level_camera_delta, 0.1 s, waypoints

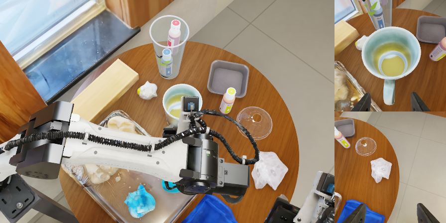R 237 646 101, 30 71 64, 91 0 -42, 63. L 36 734 287, -4 64 77, 100 6 0, 49. Camera 851, 0 91 41, 100 0 0

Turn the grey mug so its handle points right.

R498500502500500499501 L470450500500512500501
